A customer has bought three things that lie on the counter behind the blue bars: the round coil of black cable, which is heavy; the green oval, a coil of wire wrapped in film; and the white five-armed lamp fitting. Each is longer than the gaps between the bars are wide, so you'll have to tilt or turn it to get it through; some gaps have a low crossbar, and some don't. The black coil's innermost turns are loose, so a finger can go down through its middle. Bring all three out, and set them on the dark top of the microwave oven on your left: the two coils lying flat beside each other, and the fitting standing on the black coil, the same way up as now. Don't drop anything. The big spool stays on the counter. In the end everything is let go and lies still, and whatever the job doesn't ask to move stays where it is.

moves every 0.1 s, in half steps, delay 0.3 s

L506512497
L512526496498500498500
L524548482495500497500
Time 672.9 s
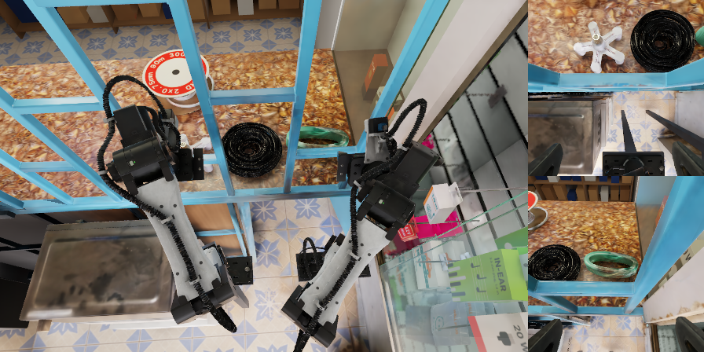C562 R556651342494555583600498509094 L449652336497587548600501505094

L532556473495500497500
L524538474
L528534471496500499500
L532538469493500497500
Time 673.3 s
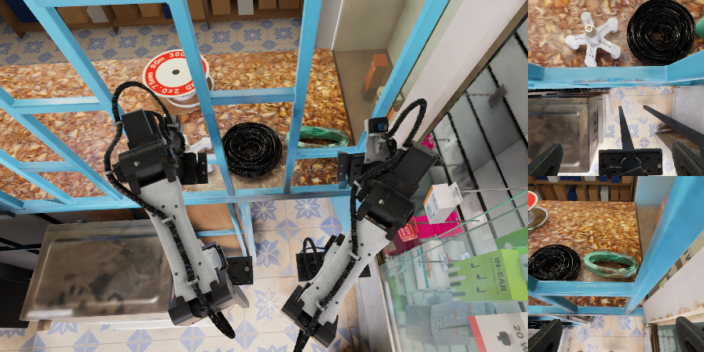C562 R556651342494555583600498509094 L451659335500590544600498504094

L540552459489504496500
L550550458487506492500
L557546459486510490500
L553540466486510488500
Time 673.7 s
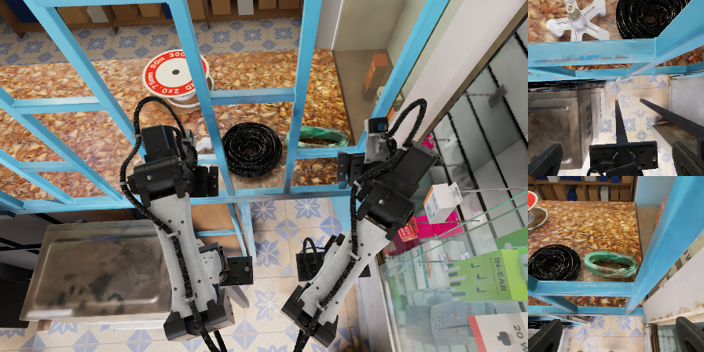C562 R556651342494555583600498509094 L457666330504591540600496500094

L560538467484510486500
L568534471481514485500
L557526477486510486500
L556522494485506484500
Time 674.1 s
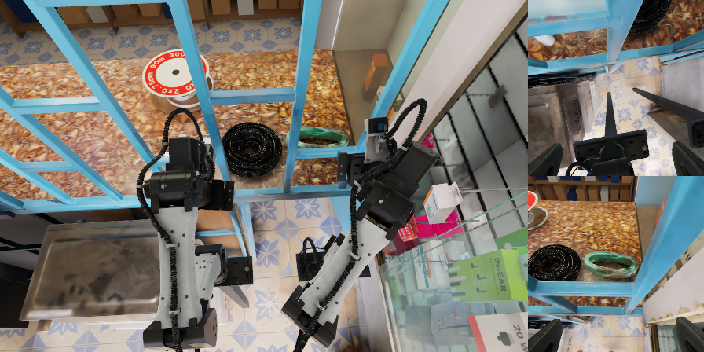C562 R556651342494555583600498509094 L467674325512594533599491491094

L564516509485504482500
L577518529485508480500
L582522544483508480500
L575520551485504482500
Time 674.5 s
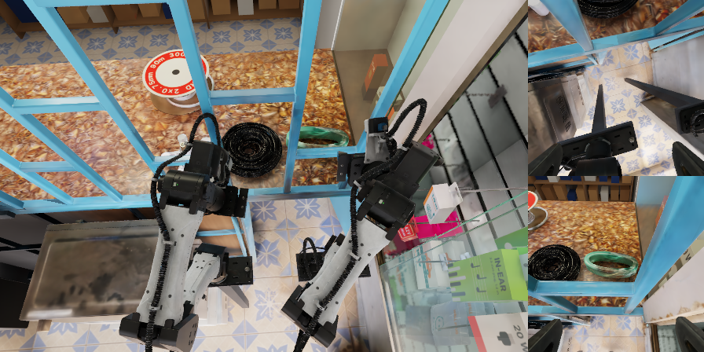C562 R556651342494555583600498509094 L477678322521595525597484482094

L573522554489508483500
L573524556492512485500
L573522556494516487500
L566526561497522490500
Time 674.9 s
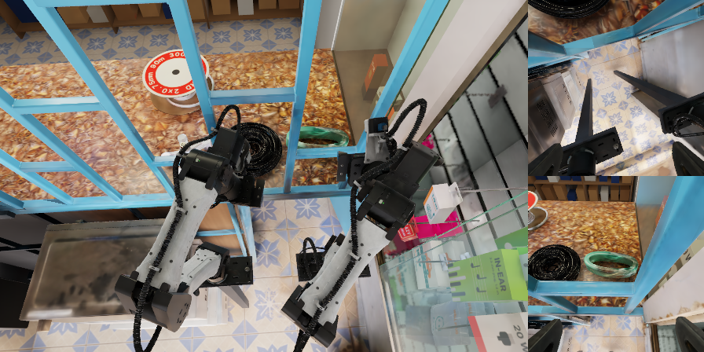C562 R556651342494555583600498509094 L488683330526596512595477479094

L559526566501528494500
L543524570508536499500
L533524568513544504500
L515520560516548510500
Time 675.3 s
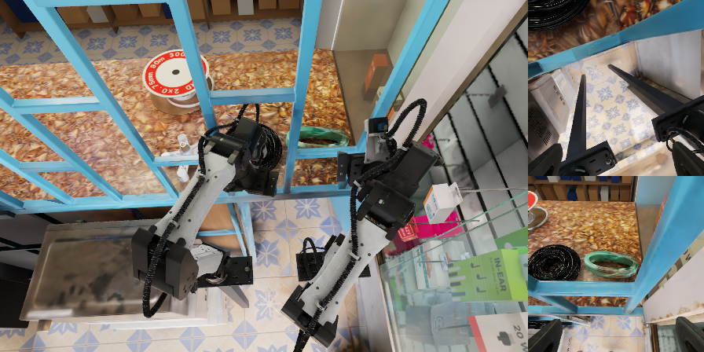C562 R556651342494555583600498509094 L496691338528596504593474473094

L500518557516550514500
L488514554517550520500
L478514556518548524500
L470514555516546528500
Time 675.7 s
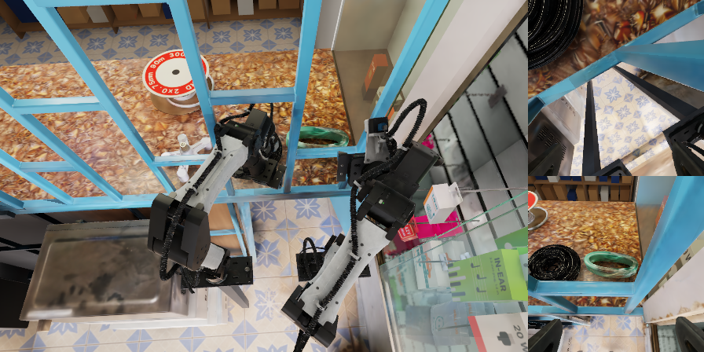C562 R556651342494555583600498509094 L500696347525597502587478455094

L462514554517544530500
L456514559515542532500
L453512562516540536500
L456510567516532536500
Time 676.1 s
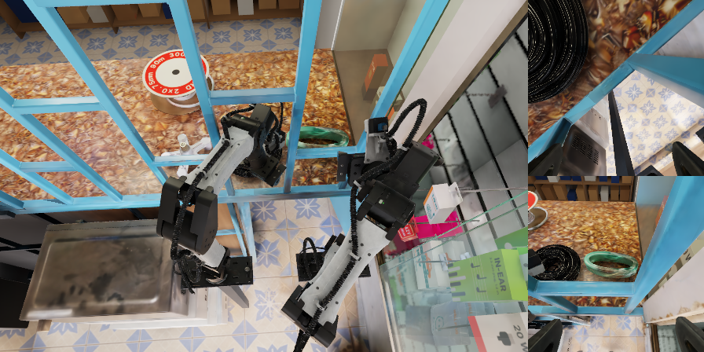C562 R556651342494555583600498509094 L497700355515599505576491436094

L458508569516524538500
L466506572517506534500
L475504573519492530500
L486502571521478521500
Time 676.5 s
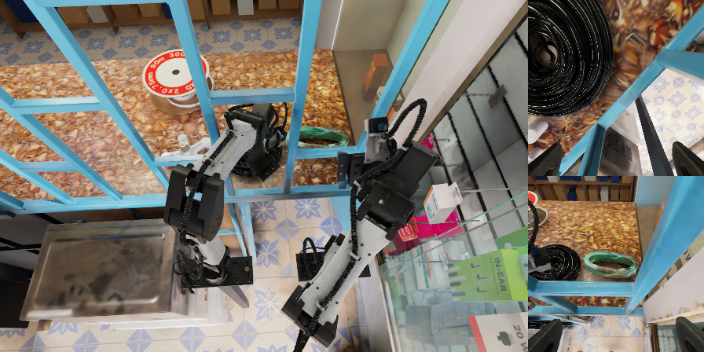C562 R556651342494555583600498509094 L493702362503600509567505426094

L498502569524466513500
L510502565525456502500
L519502562523452494500
L527504561520450487500
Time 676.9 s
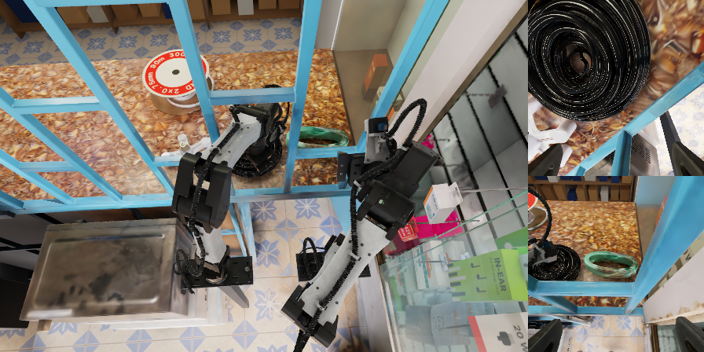C562 R556651342494555583600498509094 L490704372491598517568519429094

L529508558519448481500
L533512556514450474500
L538518553509452466500
L540522553502458461500
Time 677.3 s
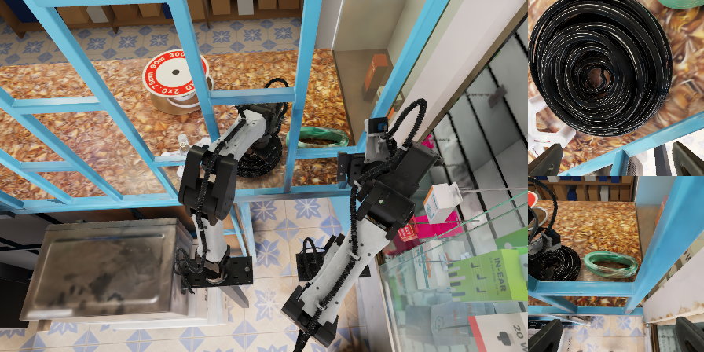C562 R556651342494555583600498509094 L492705381490596525582522447094

L542524548500464460500
L528520536499474468500
L523520529498480472500
L522518525496486476500
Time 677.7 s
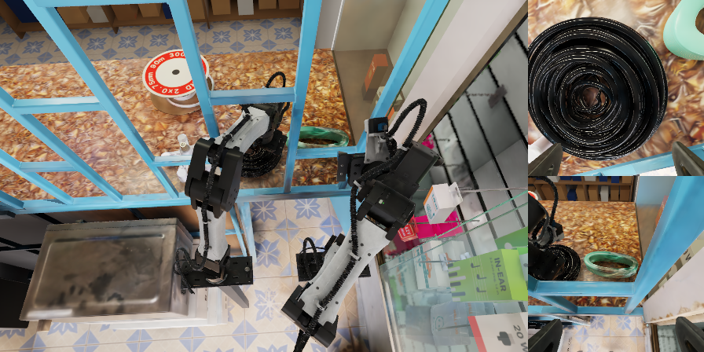C562 R556651342494555583600498509094 L498709389498596527594510469094

L520520523497488478500
L517518520497492482500
L515514516498494486500
L512516512498496488500
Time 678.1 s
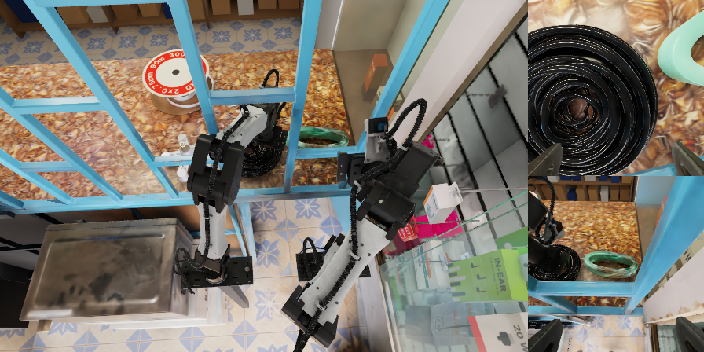C562 R556651342494555583600498509094 L500713391506596526597500476094

L510522511497496490500
L505526509497496492500
L503524506497496494500
L502522502495496495500
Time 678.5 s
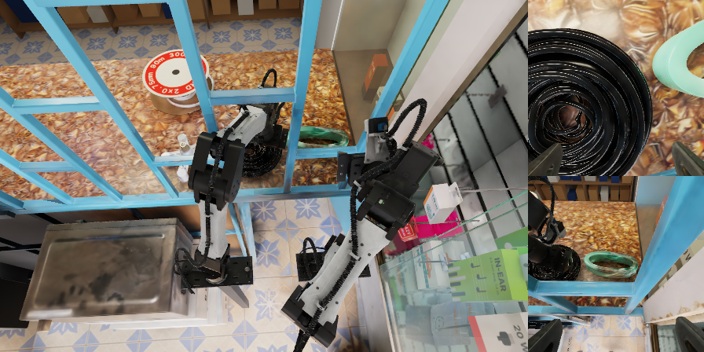C562 R556651342494555583600498509094 L501714393511596527597495478094

L502520498495498497500
L499520496493498497500
L499520494493498497500
L497520494493498497500
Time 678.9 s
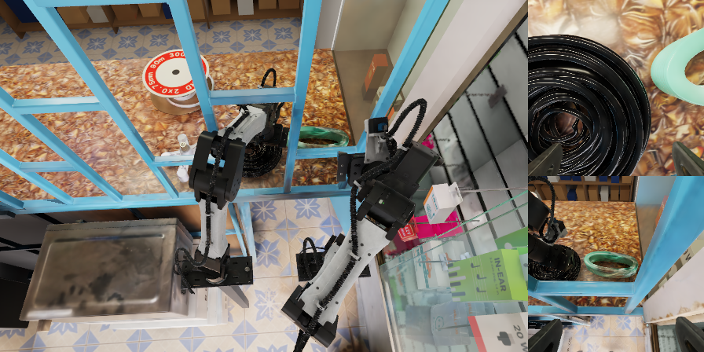C562 R556651342494555583600498509094 L502714394512595528598494479094

L497518494494498499500
L499512496
L502504498
hold
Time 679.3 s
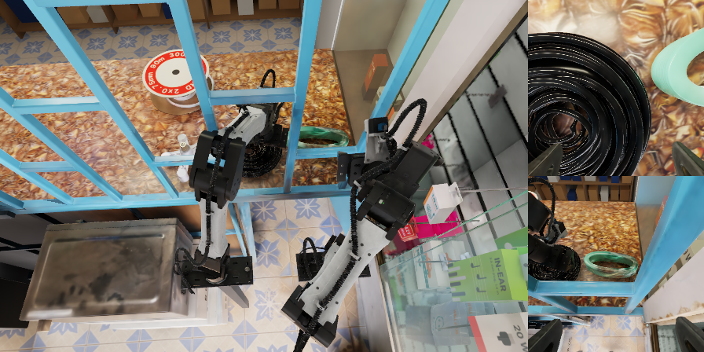C562 R556651342494555583600498509094 L502716394513595527598493480094

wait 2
L500512500
L500526500
L500546500
L500558502
L501546506
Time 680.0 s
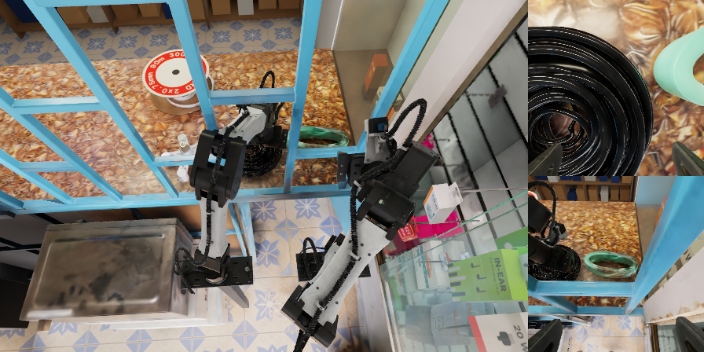C562 R556651342494555583600498509094 L502717394513596526598492480094

L504536512
L504528514506500497500
L504526512
L501528508
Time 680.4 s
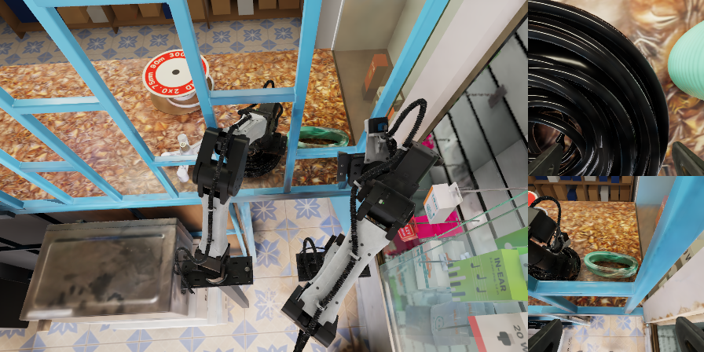C562 R556651342494555583600498509094 L501726393512597523598492480094

L501520506
L501516506
L501516506
L499518506
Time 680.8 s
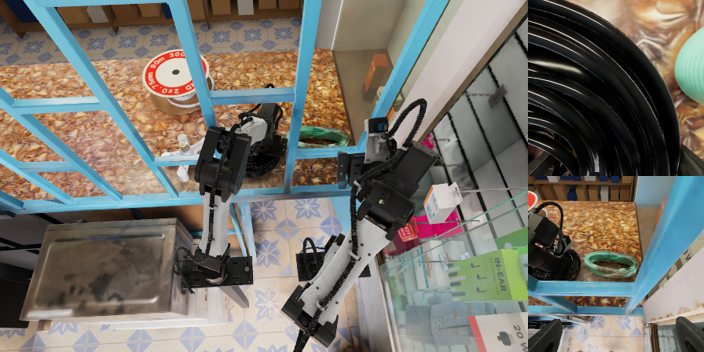C562 R556651342494555583600498509094 L502730393513596524598492480094

L499522504
L499520504
L499512504
L499510504
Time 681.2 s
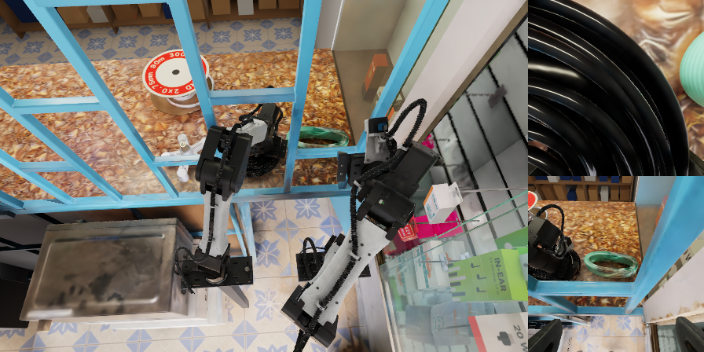C562 R556651342494555583600498509094 L502732394513596525598492480094

L499510504
L499510504
L499510504
L499510504
L499510504
L499510504
L499510504502500500460
L499510504502500500460
L496510503500500502460
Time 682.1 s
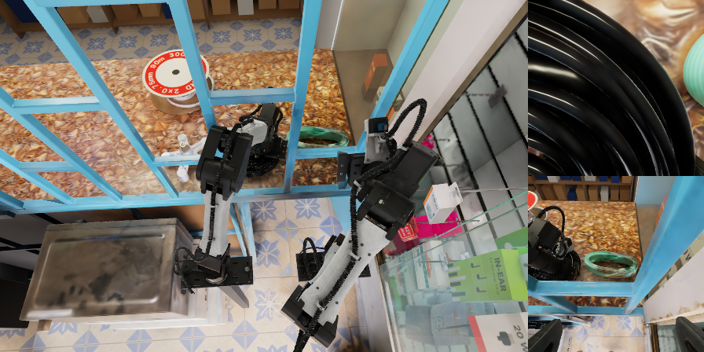C562 R556651342494555583600498509094 L502733394513596525598492480094

L494510503501500504460
L494510503501500504460
L494510503
L496508501
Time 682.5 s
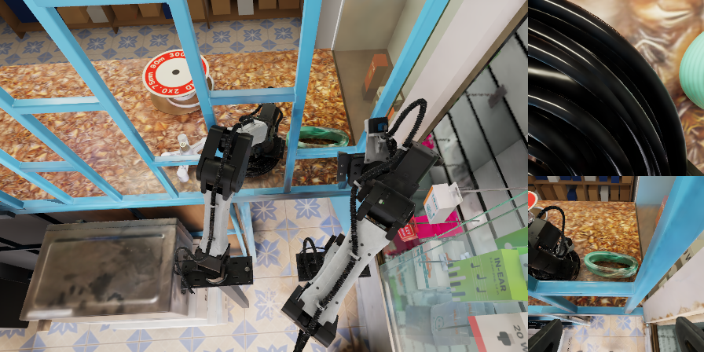C562 R556651342494555583600498509094 L503733394514596525597491480077

L496508501
L495500509505500503490
L496492517509500503490
L496476529515500504490
L498460541521500505490
L498440555529498506490
L498420567537498506490
L497400575542498508490
L498378583548498507490
L498380583548498507490
L498380583548498507490
L498380581548498507490
L498380581548498507490
L498380581548498507490
L496382581546498507490
L498356579550496507490
L501364571545498503490
L500354553543498502490
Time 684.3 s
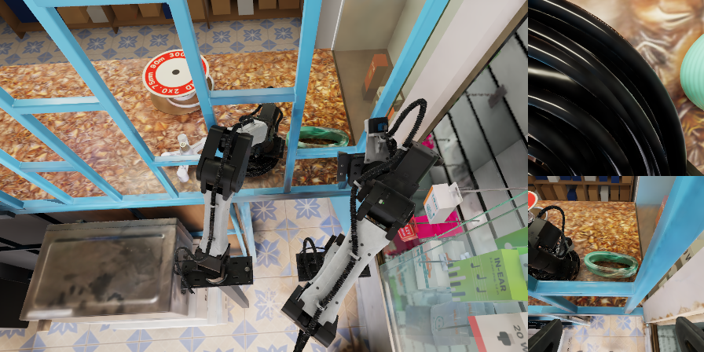C562 R556651342494555583600498509094 L502733395514596526598492480076

L503350534540498500490
L506344523540496500490
L511334517544496497490
L512328510548494495490
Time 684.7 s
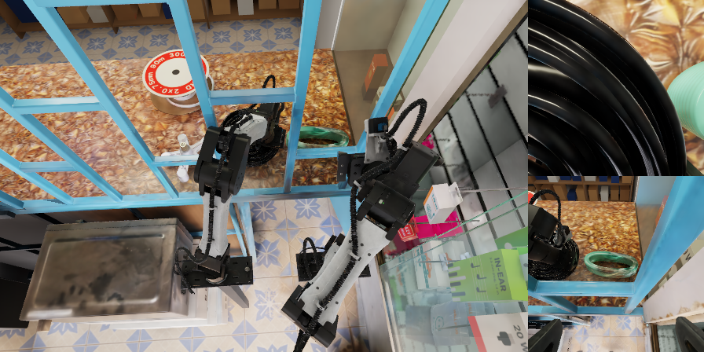C562 R556651342494555583600498509094 L502723402512592538598495481076

L508358511542494496490
L503362506542492494490
L500368502543490491490
L500362498547488489490
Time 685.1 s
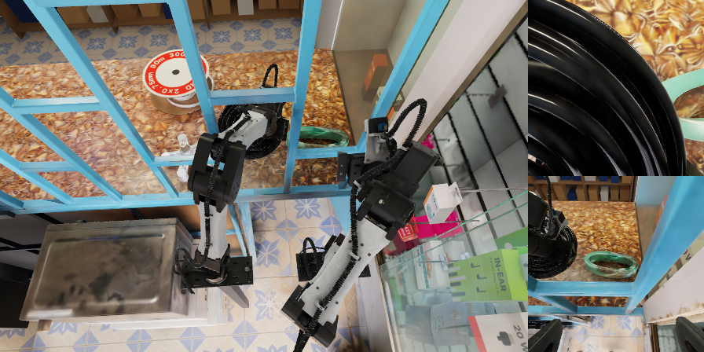C562 R556651342494555583600498509094 L506706403515585550598495480076

L504346497554488486490
L509328505562490481490
L509348517558492483490
L507342521562490481490
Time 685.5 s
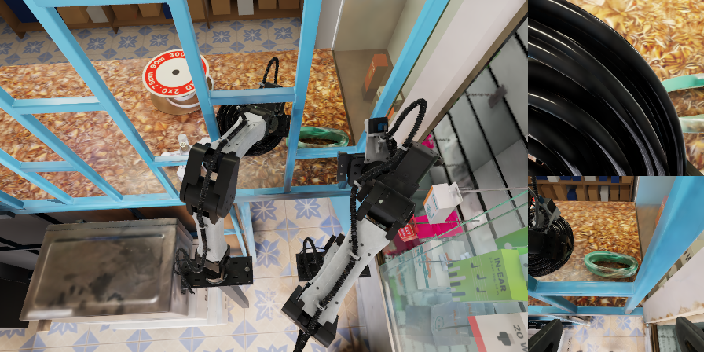C562 R556651342494555583600498509094 L506699400515582555598494482076

L506350525561490479490
L505350521563490476490
L506354527563492474490
L507354535563492474490
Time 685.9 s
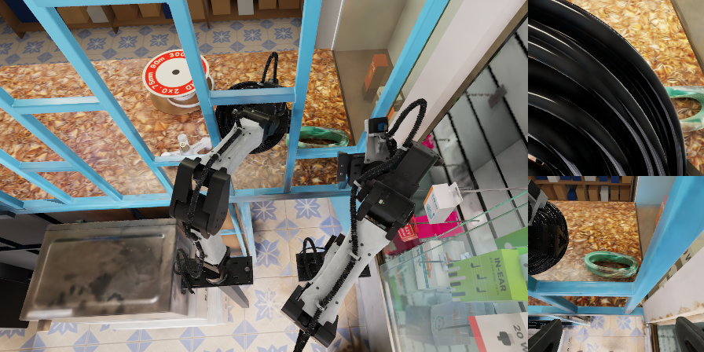C562 R556651342494555583600498509094 L507687398517574565598491484076

L507362547563494474490
L506368556561494473490
L506382564561496473490
L507392574561498473490
